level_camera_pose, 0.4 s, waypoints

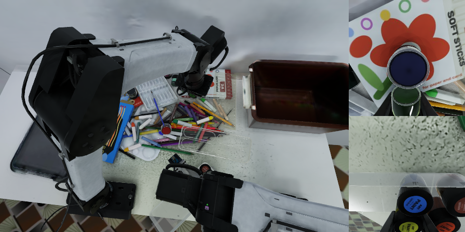R 46 524 -24, -2 100 0, 76 2 66, 34. L 44 517 299, 8 98 18, 90 0 -44, 33. Camera 557, -5 93 37, 100 5 0
R511631244498600500576502566034 L511629325508598518590500456033

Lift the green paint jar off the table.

R516633244504600499578497563049 L510624324508598517590500456023
